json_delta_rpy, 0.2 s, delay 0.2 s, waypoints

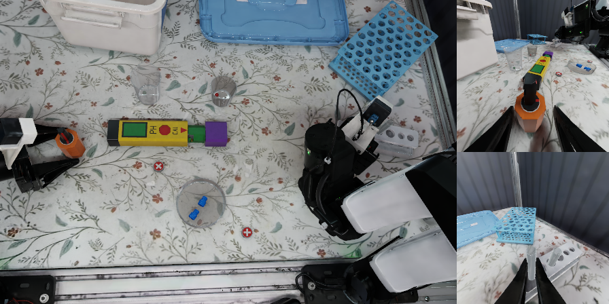R 284 -330 85, 73 -66 -19, -67 -75 2, 12. L 250 206 32, 35 -91 -21, -93 -37 2, 58. Camera -1 3 694, 34 -12 -93, -4 -99 11

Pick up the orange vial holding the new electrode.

{"right": {"position": {"x": 0.5, "y": -0.3, "z": -7.5}, "rotation": {"roll": 0.7, "pitch": -1.4, "yaw": 0.2}, "grip": 0.00}, "left": {"position": {"x": 4.6, "y": -3.7, "z": -0.1}, "rotation": {"roll": 0.6, "pitch": -1.0, "yaw": 0.7}}}
